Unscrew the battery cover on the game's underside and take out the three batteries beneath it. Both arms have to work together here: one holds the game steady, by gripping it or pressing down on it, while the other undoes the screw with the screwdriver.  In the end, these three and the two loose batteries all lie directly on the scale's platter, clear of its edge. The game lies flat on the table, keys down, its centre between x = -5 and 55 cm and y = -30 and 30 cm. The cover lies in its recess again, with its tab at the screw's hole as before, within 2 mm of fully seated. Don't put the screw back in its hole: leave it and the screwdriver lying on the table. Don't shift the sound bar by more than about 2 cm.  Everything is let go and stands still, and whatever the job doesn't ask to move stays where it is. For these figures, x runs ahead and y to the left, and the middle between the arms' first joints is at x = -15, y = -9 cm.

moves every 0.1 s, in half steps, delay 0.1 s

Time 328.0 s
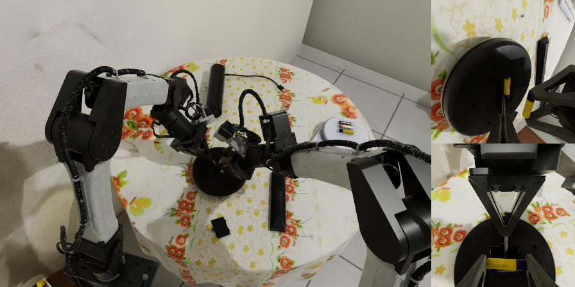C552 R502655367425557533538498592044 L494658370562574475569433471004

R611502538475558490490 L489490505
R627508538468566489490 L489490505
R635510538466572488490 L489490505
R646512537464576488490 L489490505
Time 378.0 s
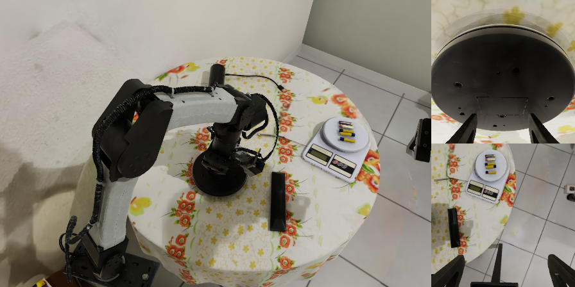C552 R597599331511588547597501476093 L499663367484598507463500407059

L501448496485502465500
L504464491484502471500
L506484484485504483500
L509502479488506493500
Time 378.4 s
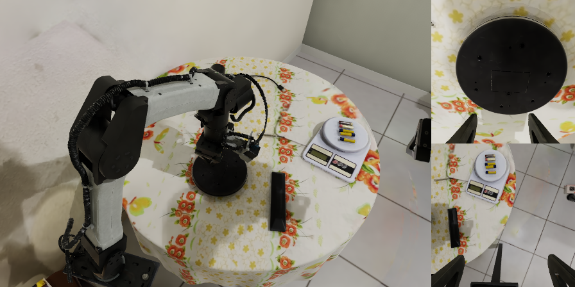C552 R597599331511588547597501476093 L498656370498600505465504407059

L509508479489504497500
L506508482491504498500
L506506484491502498500
L505506486494502500500
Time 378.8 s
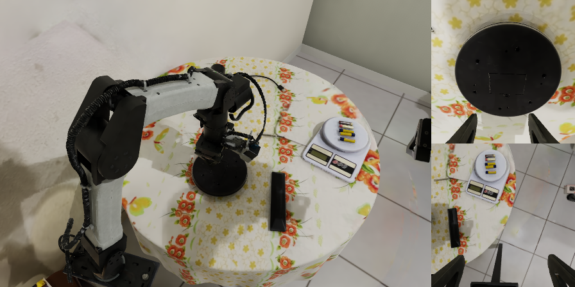C552 R597599331511588547597501476093 L498656369500600502463502407059

L504504491
L503504495
L500504498
hold
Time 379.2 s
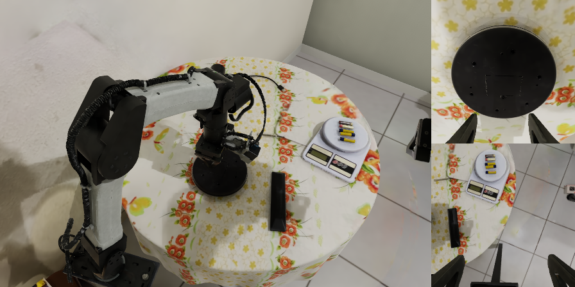C552 R597599331511588547597501476093 L499656368501600500463501407059

hold
hold
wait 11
L498478500500496500500
L494454501502494500500
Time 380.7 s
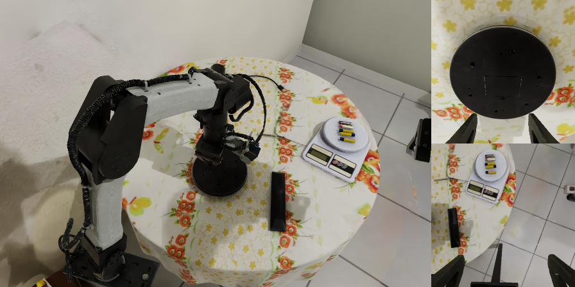C552 R597599331511588547597501476093 L498656367500600500463500407059

L484444502503480495500
L477438506508468490500
L467434506511454487507
L458428506514444482507
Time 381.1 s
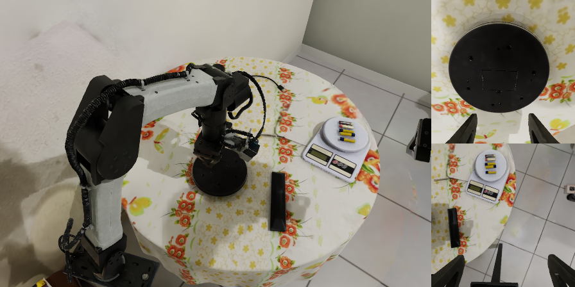C552 R597599331511588547597501476093 L497652367500600499469499405060

L449428503514436480508
L447430501512430481505
L445428504513424478508
L443426504513420476506
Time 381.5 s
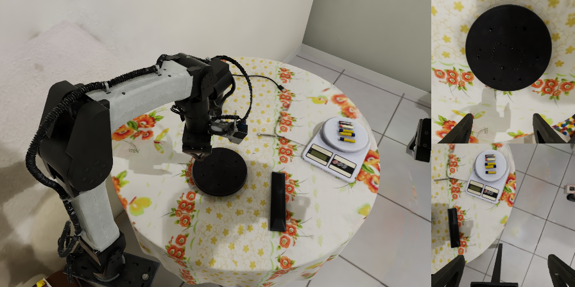C552 R597599331511588547597501476093 L488642368506600507501507400072

L440426501514418474508
L439424503513416472505
L441424503515416471508
L441424503515416469506
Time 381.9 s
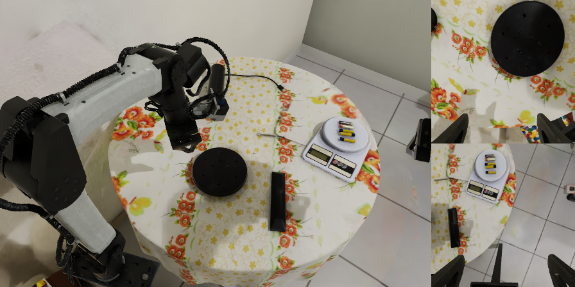C552 R597599331511588547597501476093 L479634369511598516535511407080

L440426501515416469508
L439426503515416469505
L439426503517418469507
L437424506519418468500
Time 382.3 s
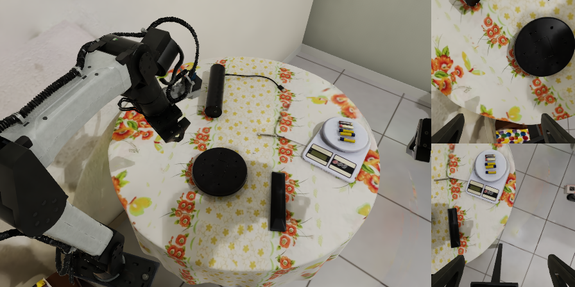C552 R597599331511588547597501476093 L468624369513595527573509432091

L438420507521422468500
L440414509523424467500
L437406512522442474500
L433394513521456478500
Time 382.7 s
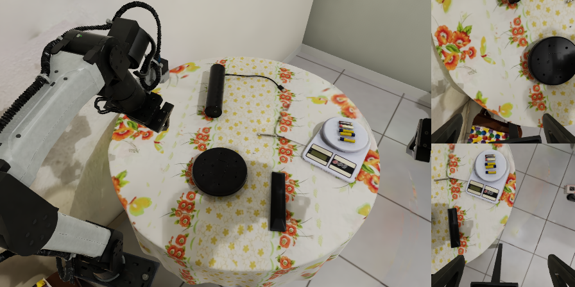C552 R597599331511588547597501476093 L458618369512593534591504459093

L432394509519474485500
L437402504516488490500
L465436501511498493500
L486464501507504496500
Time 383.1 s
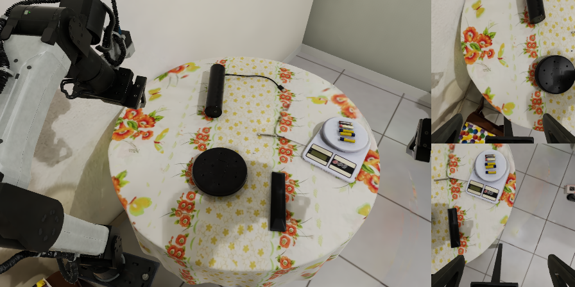C552 R597599331511588547597501476093 L447604370511590542597500475093

L502480500506506499500
L501478506510502498500
L500474508512500497500
L501472510514500499500
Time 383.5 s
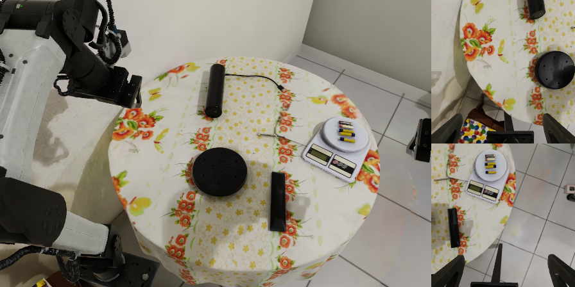C552 R597599331511588547597501476093 L446604369512591539596499474093

L499474511514500499500
L498480509512500499500
L500484508510500499500
L500486508510500499500
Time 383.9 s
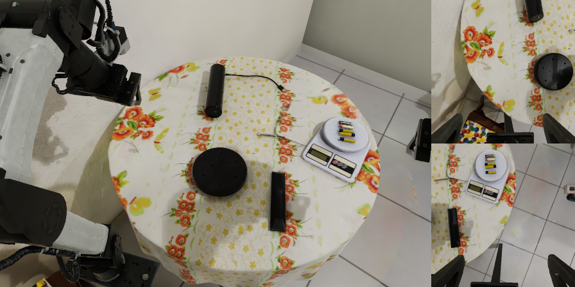C552 R597599331511588547597501476093 L446602370513590541596499473093

L501486506508500500500
L501490504
L500496502
hold
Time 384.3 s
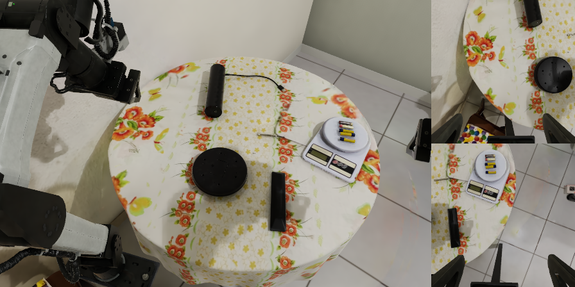C552 R597599331511588547597501476093 L446601370513589544596499473093

hold
hold
hold
hold
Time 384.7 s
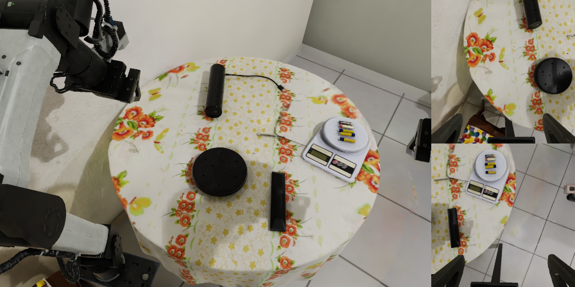C552 R597599331511588547597501476093 L446600371513588545596500473093

hold
hold
hold
hold
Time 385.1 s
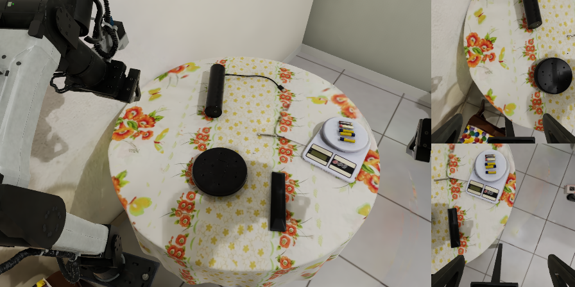C552 R597599331511588547597501476093 L446600371513588545596500473093

hold
hold
hold
hold
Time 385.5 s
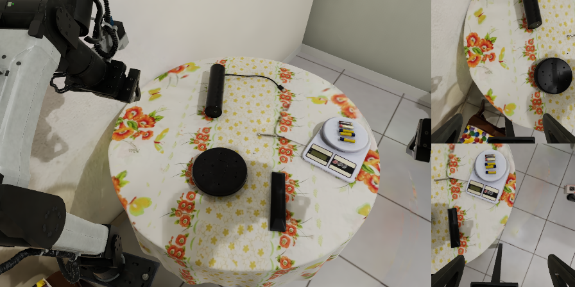C552 R597599331511588547597501476093 L446600371513588545596500473093

hold
hold
hold
hold
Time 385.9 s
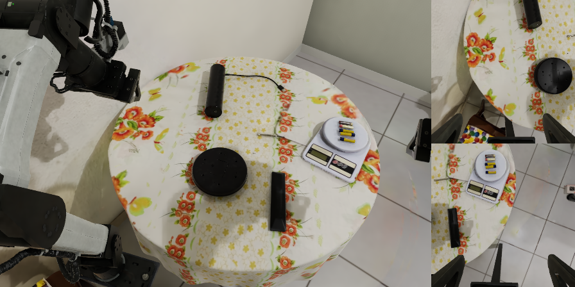C552 R597599331511588547597501476093 L446600371513588545596500473093

done
